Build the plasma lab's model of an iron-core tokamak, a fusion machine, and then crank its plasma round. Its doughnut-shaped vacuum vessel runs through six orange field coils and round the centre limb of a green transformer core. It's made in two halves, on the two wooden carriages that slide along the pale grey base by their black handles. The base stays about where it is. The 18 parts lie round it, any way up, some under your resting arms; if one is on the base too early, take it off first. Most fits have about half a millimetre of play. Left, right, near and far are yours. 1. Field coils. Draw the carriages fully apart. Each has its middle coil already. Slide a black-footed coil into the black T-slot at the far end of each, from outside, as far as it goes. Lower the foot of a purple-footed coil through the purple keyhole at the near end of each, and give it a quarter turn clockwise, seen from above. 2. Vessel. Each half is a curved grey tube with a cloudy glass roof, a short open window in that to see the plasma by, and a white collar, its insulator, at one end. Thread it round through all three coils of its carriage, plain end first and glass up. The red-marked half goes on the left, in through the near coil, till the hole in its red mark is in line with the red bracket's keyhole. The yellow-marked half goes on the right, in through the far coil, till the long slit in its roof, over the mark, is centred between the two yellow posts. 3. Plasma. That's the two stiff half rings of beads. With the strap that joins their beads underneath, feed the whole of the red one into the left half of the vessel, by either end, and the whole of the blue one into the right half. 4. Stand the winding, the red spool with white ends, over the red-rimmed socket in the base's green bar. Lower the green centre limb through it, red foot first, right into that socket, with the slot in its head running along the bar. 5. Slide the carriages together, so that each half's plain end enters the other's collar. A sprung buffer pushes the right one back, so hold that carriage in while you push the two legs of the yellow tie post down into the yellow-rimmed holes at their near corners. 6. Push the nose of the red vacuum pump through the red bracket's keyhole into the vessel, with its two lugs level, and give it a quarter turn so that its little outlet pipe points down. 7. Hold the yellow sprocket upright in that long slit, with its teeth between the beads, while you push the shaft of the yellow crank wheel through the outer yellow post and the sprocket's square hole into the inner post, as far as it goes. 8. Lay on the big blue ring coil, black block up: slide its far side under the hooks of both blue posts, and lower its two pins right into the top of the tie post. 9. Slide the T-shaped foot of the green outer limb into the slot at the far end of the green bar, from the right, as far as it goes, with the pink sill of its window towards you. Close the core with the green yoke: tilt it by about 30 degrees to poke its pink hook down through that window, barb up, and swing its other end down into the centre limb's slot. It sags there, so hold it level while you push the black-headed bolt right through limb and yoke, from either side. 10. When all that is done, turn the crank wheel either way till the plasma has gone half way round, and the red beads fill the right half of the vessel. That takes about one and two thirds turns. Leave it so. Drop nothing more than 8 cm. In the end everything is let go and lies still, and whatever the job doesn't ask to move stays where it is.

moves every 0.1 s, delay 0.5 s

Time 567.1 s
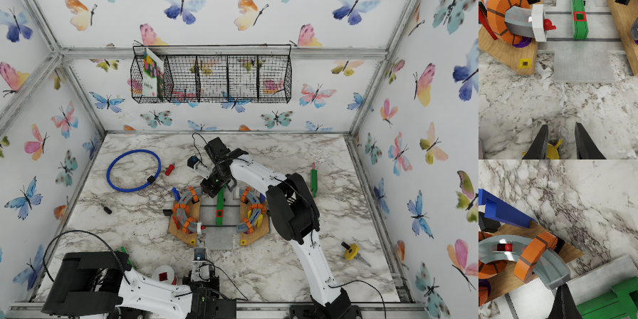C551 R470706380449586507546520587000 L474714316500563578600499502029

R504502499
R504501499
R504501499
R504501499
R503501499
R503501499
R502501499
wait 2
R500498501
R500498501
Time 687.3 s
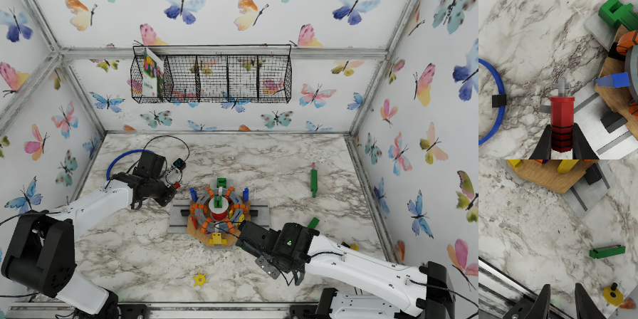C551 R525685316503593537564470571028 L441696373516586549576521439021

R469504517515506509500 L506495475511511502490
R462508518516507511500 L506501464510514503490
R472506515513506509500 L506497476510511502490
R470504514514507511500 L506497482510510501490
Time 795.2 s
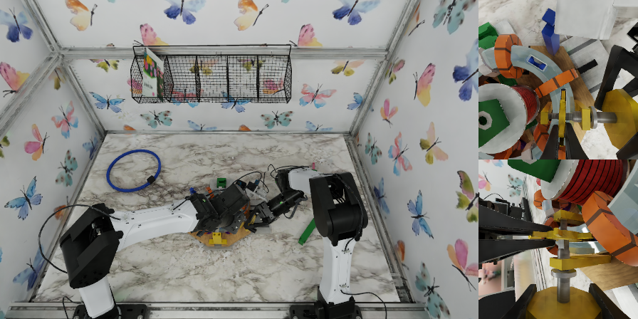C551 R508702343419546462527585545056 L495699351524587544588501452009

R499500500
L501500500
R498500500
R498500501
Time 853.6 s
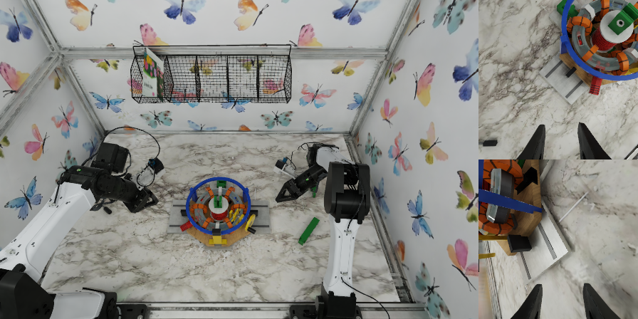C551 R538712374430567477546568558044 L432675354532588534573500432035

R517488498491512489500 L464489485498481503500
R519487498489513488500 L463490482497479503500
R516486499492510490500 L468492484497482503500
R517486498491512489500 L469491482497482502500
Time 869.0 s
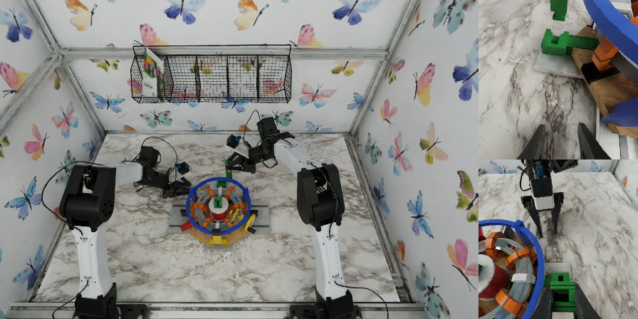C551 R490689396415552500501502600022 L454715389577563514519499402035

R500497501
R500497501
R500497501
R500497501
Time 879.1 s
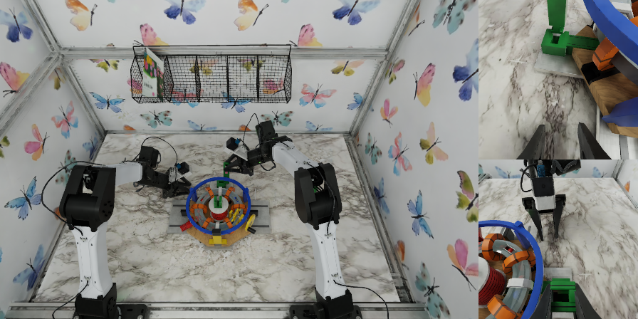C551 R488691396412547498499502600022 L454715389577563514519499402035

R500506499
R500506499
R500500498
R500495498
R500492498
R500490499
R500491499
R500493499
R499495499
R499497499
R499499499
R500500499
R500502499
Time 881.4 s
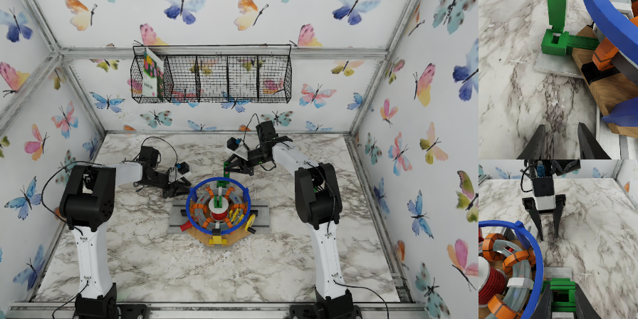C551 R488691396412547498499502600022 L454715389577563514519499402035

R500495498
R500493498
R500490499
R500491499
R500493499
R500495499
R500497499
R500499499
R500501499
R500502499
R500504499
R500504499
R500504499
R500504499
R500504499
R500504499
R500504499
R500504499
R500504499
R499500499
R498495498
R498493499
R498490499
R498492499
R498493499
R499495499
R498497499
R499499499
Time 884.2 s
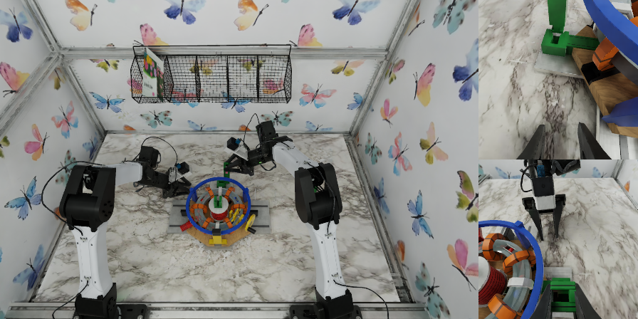C551 R488691396412547498499502600022 L454715389577563514519499402035

R499501500
R499502499
R499504499
R499504499
R499504499
R499504499
R499504499
R499504499
R499504499
R499504499
R499504499
R499500498
R498495498
R499493498
R498491498
R498492498
R498494498
R498496498
R498498498
R498499499
R498501498
R499503498
R499505498
R498505498
R498504498
R498504498
R498505498
R498504498
R498505498
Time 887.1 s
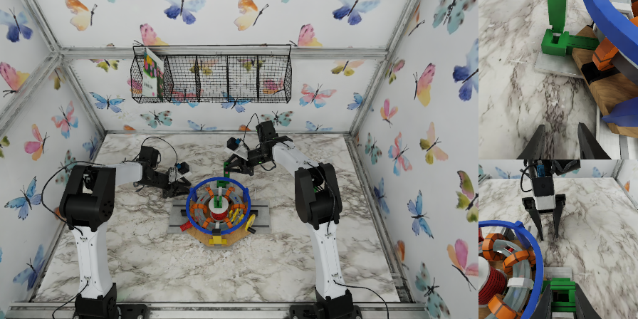C551 R488691396412547498499502600022 L454715389577563514519499402035

R498504498
R498504498
R498500498
R498496499
R498493499
R498491499
R498492500
R498494500
R499496500
R499498500
R499499500
R499501500
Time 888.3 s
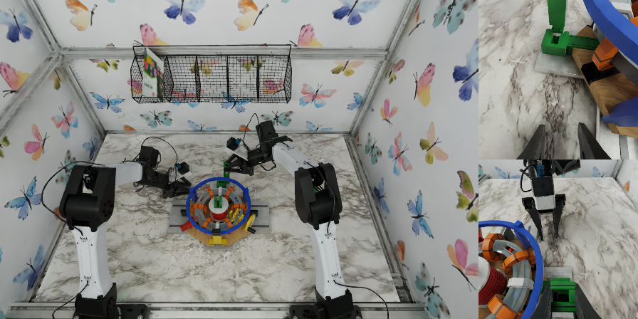C551 R488691396412547498499502600022 L454715389577563514519499402035

R499503500
R499505500
R499505499
R499505499
R499505499
R499505499
R499505499
R499505499
R499505499
R499505499
R499500498
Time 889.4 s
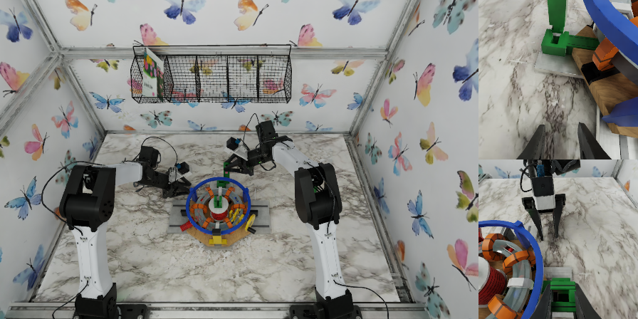C551 R488691396412547498499502600022 L454715389577563514519499402035

R500496498
R500493498
R500491498
R500492498
R500494498
R500496498
R500498498
R500500498
R500501499
R500503498
R500505498
R500505498
R500505498
R500505498
R500505498
R499505498
R499505498
R499505498
R500505498
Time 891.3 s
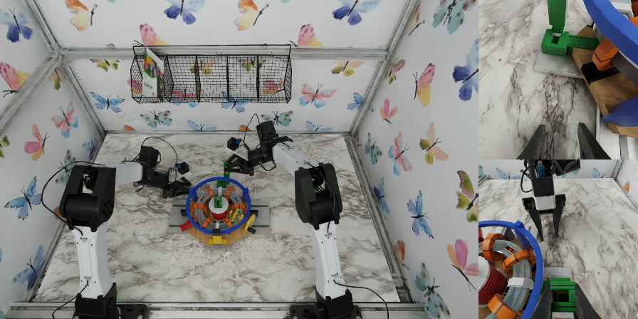C551 R488691396412547498499502600022 L454715389577563514519499402035

R498502499
R497499500
R498498500
R499497500
R500497501
R502497501
R502498501
R502499501
R502500501
R501502500
R501503500
R501505500
R502506501
R502507501
R502508500
R501509500
R502509500
R502509500
R502509500
R501509500
R501509500
R502509500
R502509500
R502509500
R500506500
R498503500
R498500500
R499497501
R499494501
R499492501
R500489501
R498479501504498503490
R498476502505498504490
R498476502505498504490
R498477502505498504490
R497478502505498504490
R497479502505498504490
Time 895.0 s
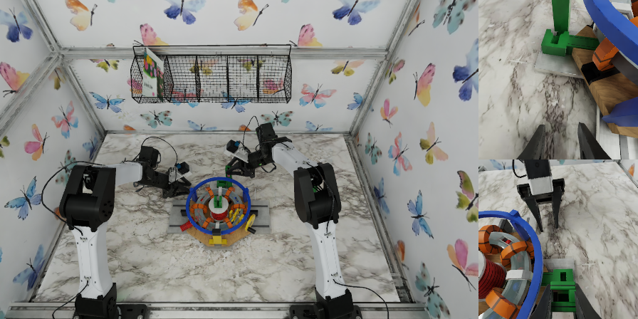C551 R490696396415553498502506600022 L454715389577563514519499402035

R497480502505498504490
R497480502505498504490
R497480502505498504490
R497480502505498504490
R497480501505498504490
R496480501505498504490
R497481501505498504490
R497481502504498504490
R497482502504498504490
R497482501504498504490
R497485500502499504490
R498488499501499503490
R498489500
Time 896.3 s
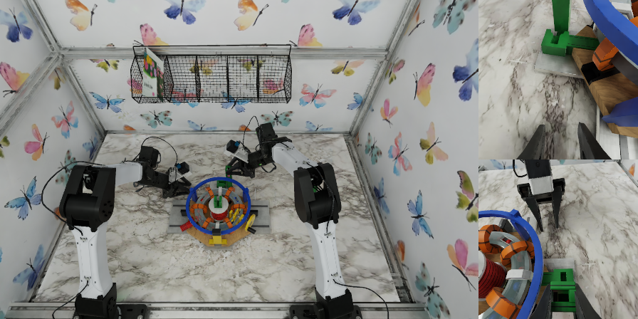C551 R490696396415553498501506600022 L454715389577563514519499402035

R499491500
R500494500
R500498500
hold
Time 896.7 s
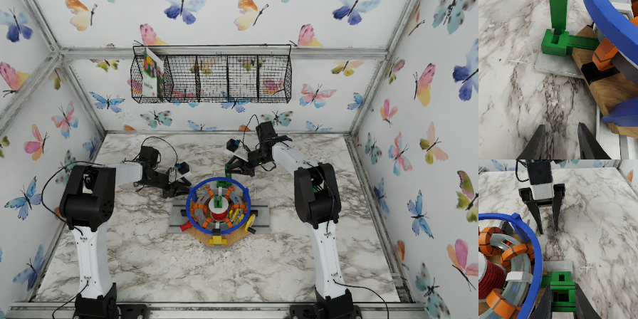C551 R489694396414551498500504600022 L454715389577563514519499402035

R500503500
R500503501
R501503500
R500502500
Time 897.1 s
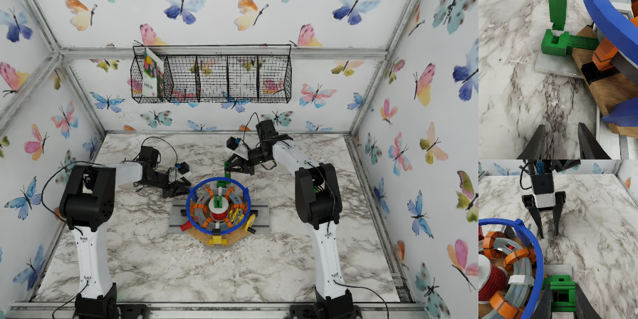C551 R489691396413549498499502600022 L454715389577563514519499402035

R500503500
R500502500
R501502501
R501502501
R500502500
R500502500
R501503501
R501504501
R501505501
R500507500
R500509500
R500510500
R500511500
R500512500
R500513500
R500514499
R500515499
R500515499
R501515498
R501515498
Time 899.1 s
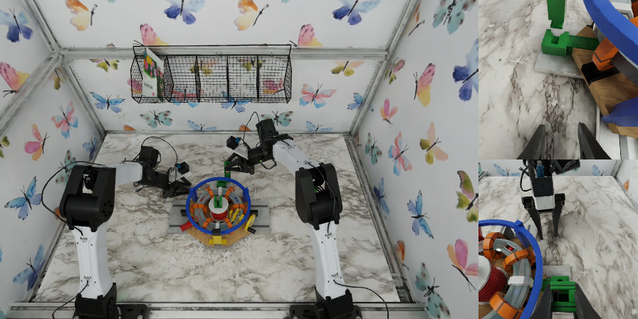C551 R489690397413549499499501600022 L454715389577563514519499402035

R501516498
R500515498
R500514498
R500512499
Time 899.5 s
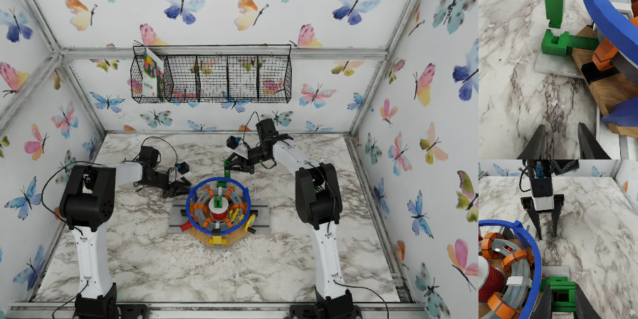C551 R488690397413549499499500600022 L454715389577563514519499402035

R501510500
R501509500
R501509500
R501509499
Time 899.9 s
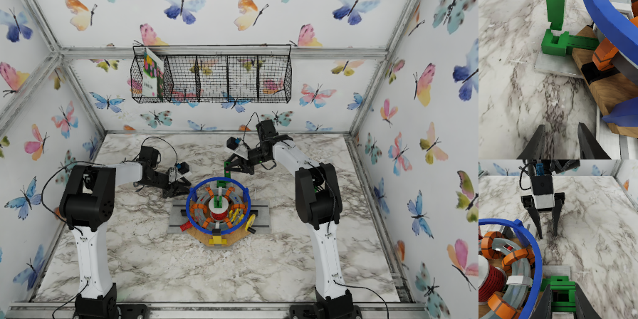C551 R489691397413549499499501600022 L454715389577563514519499402035

R501509499
R501508499
R502508500
R502508500
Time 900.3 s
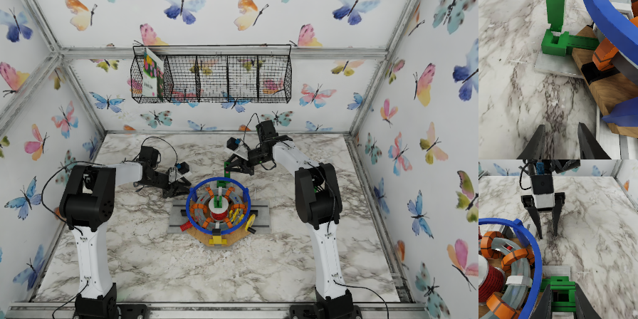C551 R488691397412548499499501600022 L454715389577563514519499402035

R502508500
R500505500
R499503500499501499490
R500500500
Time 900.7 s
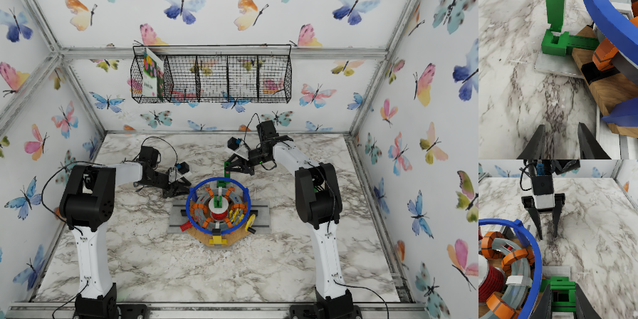C551 R489691397412547498499501600022 L454715389577563514519499402035

R500497500
R501495499
R503494498
R505493498
R506493498
R506494498
R507495497
R507497497
R507499497
R507501498
R507503498498501498490
R506504498498501497490
R505506498498501497490
R505507498498502497490
R505508498498502497490
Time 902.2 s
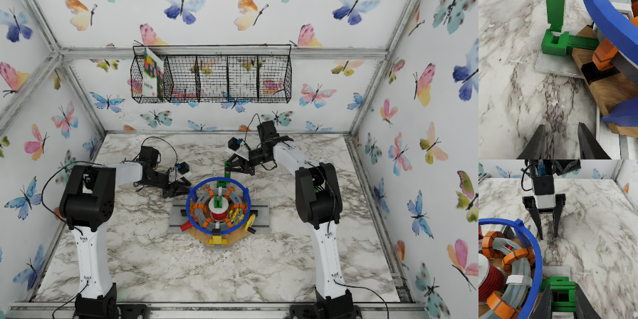C551 R489691397411546498498500600022 L454715389577563514519499402035

R504509498498502497490
R503509498498502496490
R503509498498502495490
R503509499498502495490
R503510499498502495490
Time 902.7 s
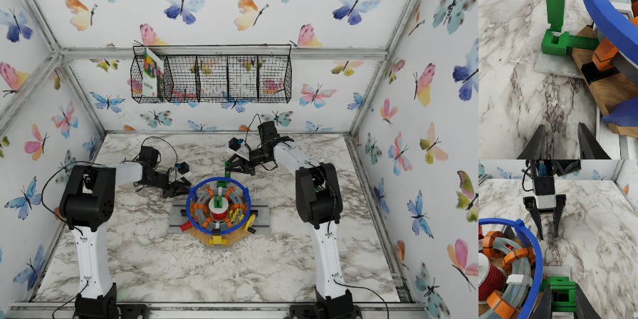C551 R489691397411545498498500600022 L454715389577563514519499402035

R502509499498502495490
R502509499498502495490
R502510499498502495490
R502510499498502495490
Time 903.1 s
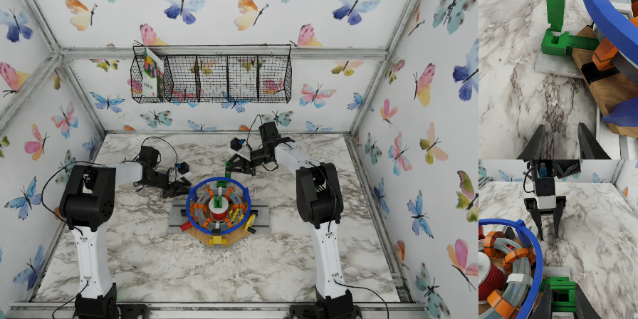C551 R490691397410544498497500600022 L454715389577563514519499402035

R502510499498502495490
R502510499498502495490
R502510499498502495490
R502510498498502495490
R502510498498502495490
R499506499498502494490
R496503501498503494490
R496499501498503494490
R495495501498502494490
R496492500499502495490
R498489500499502496490
R500488499500502497490
R501487499500501497490
R502487499500501497490
R504487498
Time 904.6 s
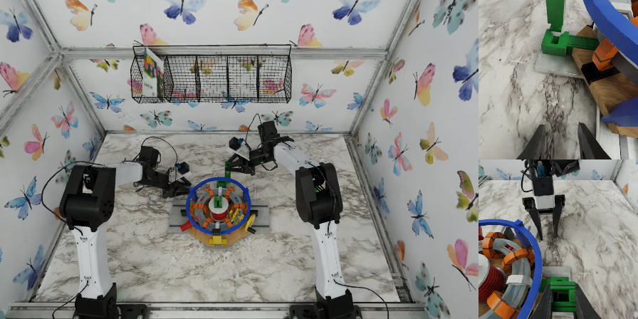C551 R489691397412547498499502600022 L454715389577563514519499402035

R504488498
R504486499
R503485500504500502490
R502485499504499503490
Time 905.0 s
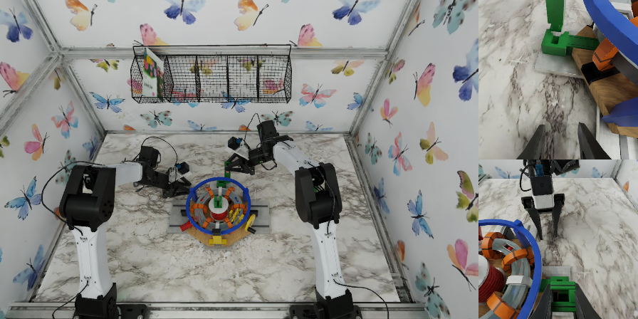C551 R489691397412548498499503600022 L454715389577563514519499402035

R501485500504499503490
R500480503506499504490
R500479504506499504490
R500479503506499504490
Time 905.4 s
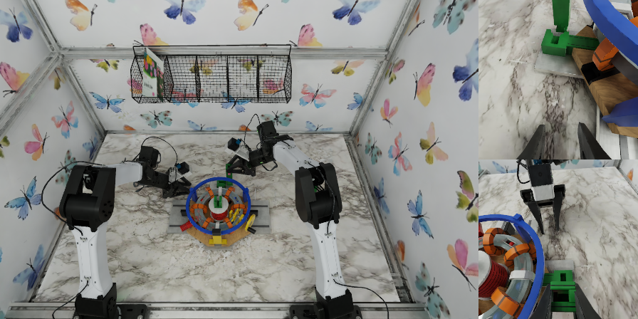C551 R490693396414551497501506600022 L454715389577563514519499402035

R500479503506499504490
R499479503506499504490
R499478503506499504490
R499479503506499504490
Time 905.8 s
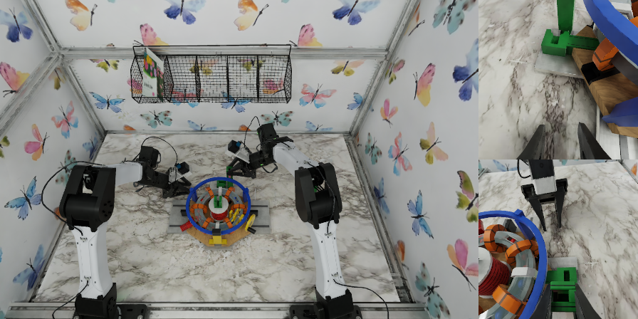C551 R491696395415552496501508600022 L454715389577563514519499402035

R499479502505499503490
R499480501504499503490
R498481500504499503490
R498482500503499503490
R498487500502499502490
R499494500
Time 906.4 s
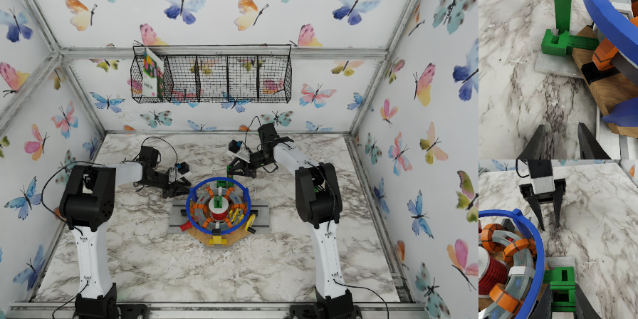C551 R491695396414552498501506600022 L454715389577563514519499402035

hold
hold
hold
R500502500
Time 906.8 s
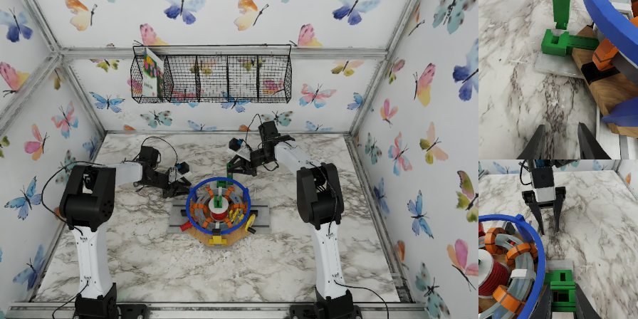C551 R491691396413550498500503600022 L454715389577563514519499402035

R500503500
R500503499
R500504499
R500504500
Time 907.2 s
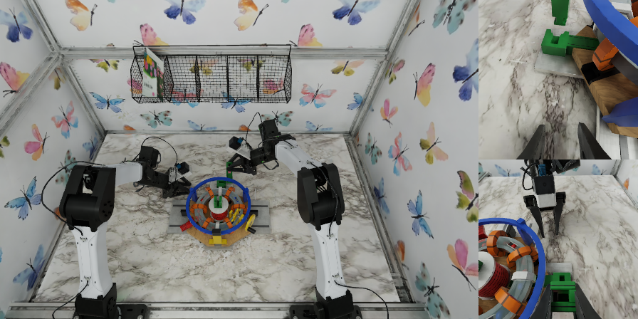C551 R491690396413549499500502600022 L454715389577563514519499402035

R500504500
R500504500
R500504500
R500504500
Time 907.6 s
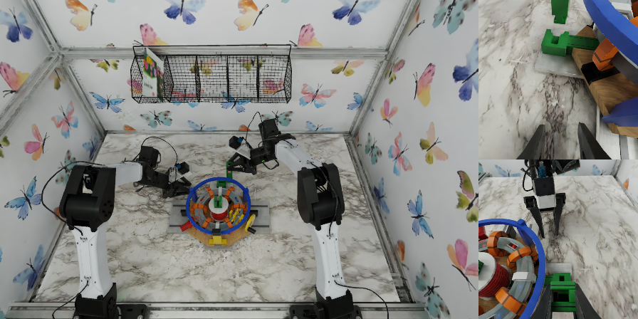C551 R491689396413549498499502600022 L454715389577563514519499402035

R500503500
R501504501
R501505502
R501506502
R501508502
R501511502
R500513502
R500514502
R500515502
R500515501
R499515500
R499515500
R499516500
R498516499
R498516499
R499516499
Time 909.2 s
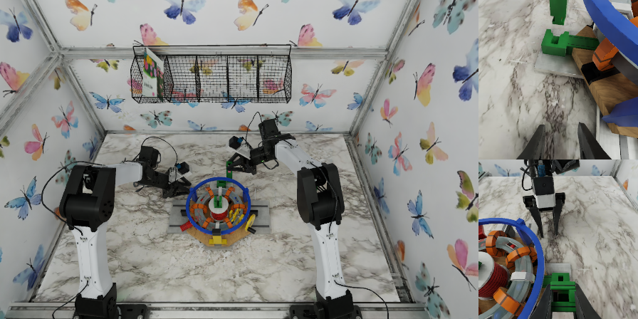C551 R490690396413549499499501600022 L454715389577563514519499402035

R499516499
R500515499
R500515498
R500513499
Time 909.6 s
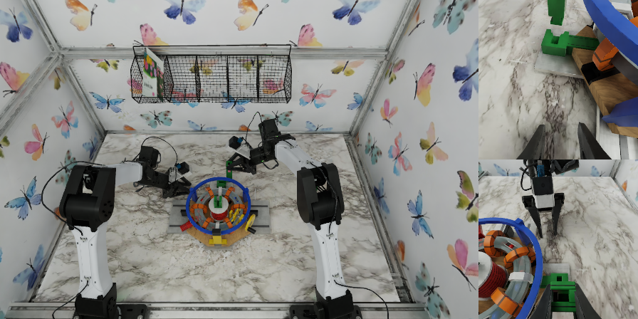C551 R490690397413549499499500600022 L454715389577563514519499402035

R500509499
R500503501
hold
hold
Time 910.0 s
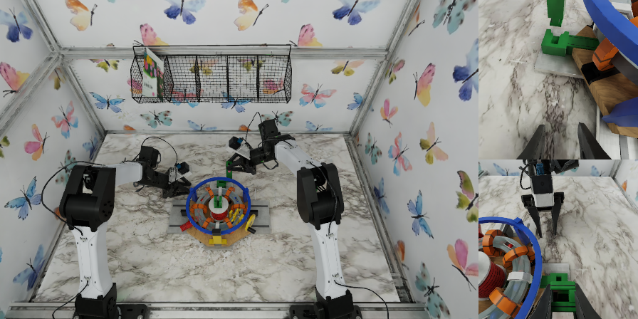C551 R490691397413549499499501600022 L454715389577563514519499402035

hold
hold
R499499499501500500490
R498500499
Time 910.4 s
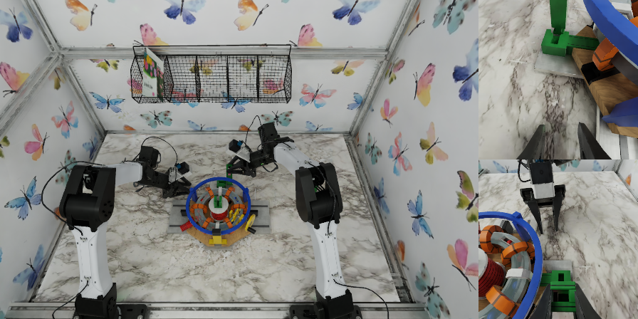C551 R490694396413549498500503600022 L454715389577563514519499402035

R497500499
R495498499
R494498499
R494498499
R493499498
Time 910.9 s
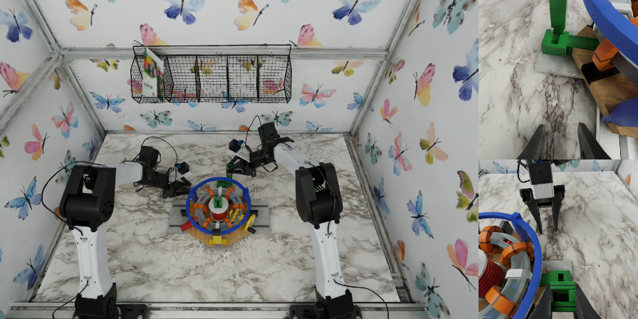C551 R490695396413549499500503600022 L454715389577563514519499402035

R493499498
R492499498
R491499498
R490499498
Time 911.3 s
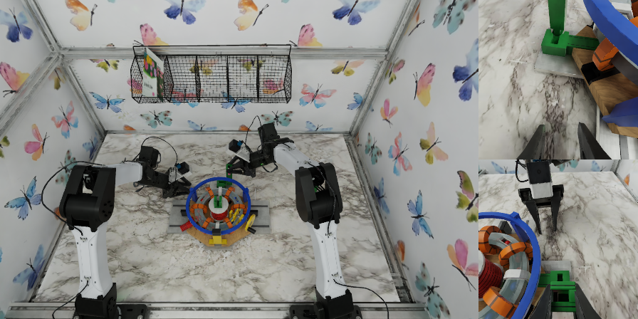C551 R490694397413549499500503600022 L454715389577563514519499402035

R489498497
R488498497
R487498497
R486497497502497501490
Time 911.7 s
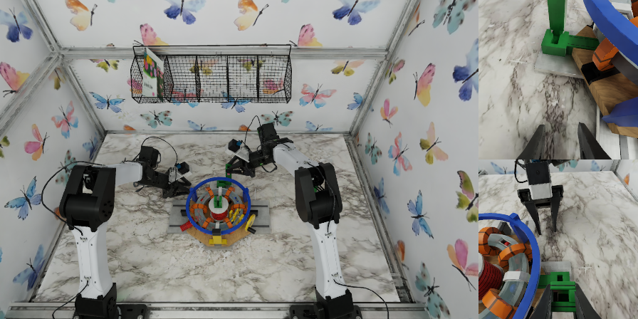C551 R490695397413549499501503600022 L454715389577563514519499402035

R486497496502497502490
R485497496502497502490
R484497496502497502490
R484497496503497502490
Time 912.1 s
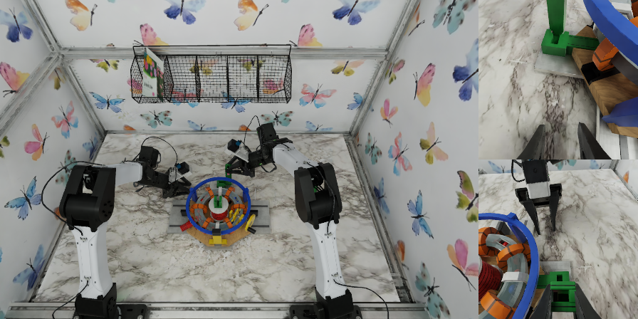C551 R489695397413550500502504600022 L454715389577563514519499402035

R484497496503496502490
R484496496503496502490
R484496495503496502490
R484496495503496502490
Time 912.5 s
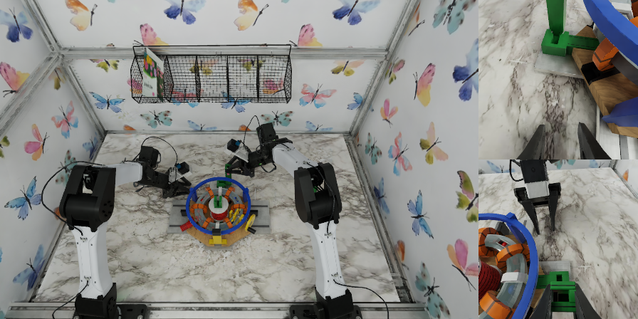C551 R489695397414550500503505600022 L454715389577563514519499402035

R485496496503496502490
R486495496503496503490
R487495496502496503490
R487494496502496503490
R491495496502496503490
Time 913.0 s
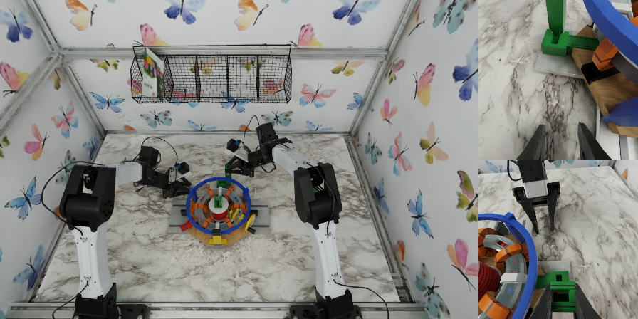C551 R489695397414551501504505600022 L454715389577563514519499402035

R495496496502496503490
R498496496502496503490
R500497496501496503490
R501497496501496503490
R502496496501496503490
R504495496500497503490
R505494496500497503490
R506492497499498503490
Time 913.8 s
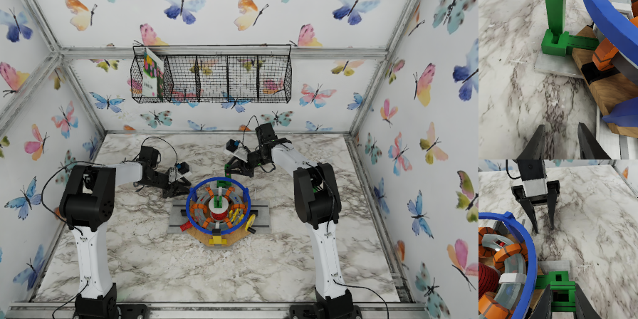C551 R489696397414552501503504600022 L454715389577563514519499402035

R506491497499498503490
R506490497499498503490
R505490497498498503490
R505490498498499503490
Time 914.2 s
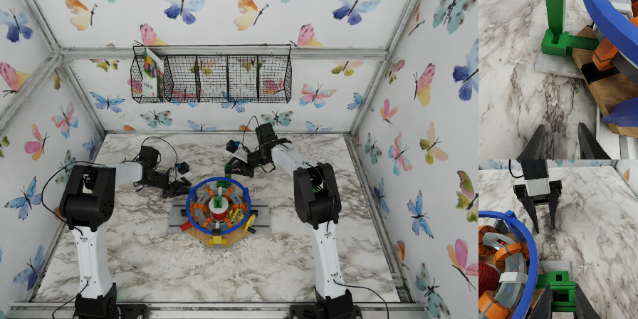C551 R489696397414552501502502600022 L454715389577563514519499402035

R505490498498499503490
R505490499499499503490
R505490499499499503490
R505491499
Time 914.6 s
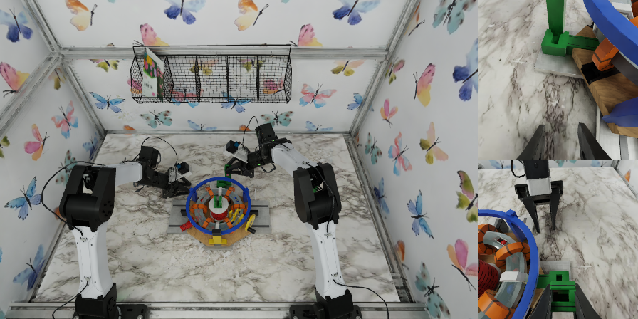C551 R489696397414551500501502600022 L454715389577563514519499402035

R504493500
R503495500
R502497501
R501498500
